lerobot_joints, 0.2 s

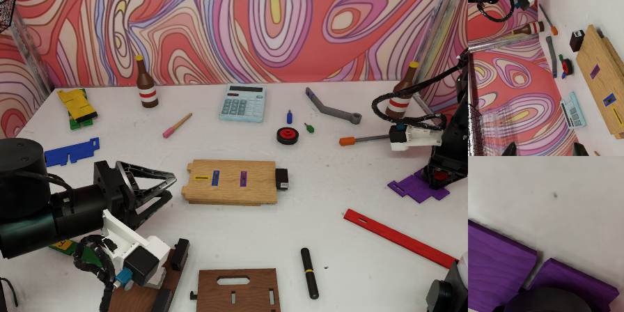R joints -24 111 75 -53 -1 -83, 320 -446 18, 0 1 -100, 86 -51 0, 53. L joints -53 33 14 3 0 102, 168 77 163, 57 -77 -28, -1 34 -94, 37. Camera -127 -34 495, 74 2 -68, 0 -100 -3
{"right_j1.pos": -23.8, "right_j2.pos": 111.3, "right_j3.pos": 75.3, "right_j4.pos": -53.4, "right_j5.pos": -0.6, "right_j6.pos": -83.4, "right_grip.pos": 56, "left_j1.pos": -53.2, "left_j2.pos": 32.9, "left_j3.pos": 13.7, "left_j4.pos": 3.4, "left_j5.pos": 0.0, "left_j6.pos": 101.9, "left_grip.pos": 39}

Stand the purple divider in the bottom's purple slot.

{"right_j1.pos": -23.8, "right_j2.pos": 110.3, "right_j3.pos": 77.0, "right_j4.pos": -55.9, "right_j5.pos": -0.6, "right_j6.pos": -83.4, "right_grip.pos": 13, "left_j1.pos": -53.2, "left_j2.pos": 32.9, "left_j3.pos": 13.7, "left_j4.pos": 3.4, "left_j5.pos": 0.0, "left_j6.pos": 101.9, "left_grip.pos": 40}
